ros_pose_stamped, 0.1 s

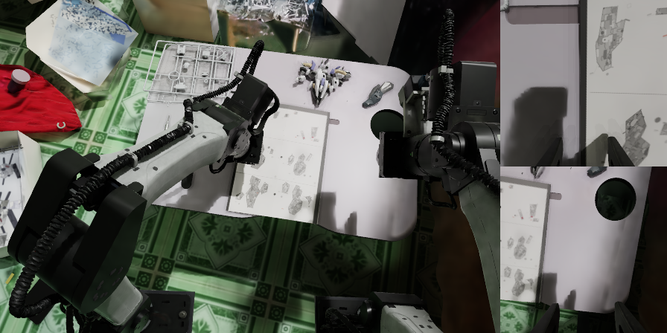R 266 -227 168, 33 0 -94, 0 -100 0, 46. L 329 41 24, 26 -4 -96, -13 -99 0, 38. Camera 57 -1 716, 32 2 -95, 3 -100 -1
right_pose: {position: {x: 0.2655, y: -0.2270, z: 0.1676}, orientation: {x: -0.986, y: -0.002, z: -0.168, w: 0.001}}
right_gripper: {position: 0.0464}
left_pose: {position: {x: 0.3290, y: 0.0413, z: 0.0241}, orientation: {x: 0.989, y: -0.066, z: 0.134, w: 0.011}}
left_gripper: {position: 0.0378}

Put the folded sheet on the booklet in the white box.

right_gripper: {position: 0.0478}
left_pose: {position: {x: 0.3203, y: 0.0442, z: 0.0094}, orientation: {x: 0.990, y: -0.069, z: 0.122, w: 0.010}}
left_gripper: {position: 0.0390}
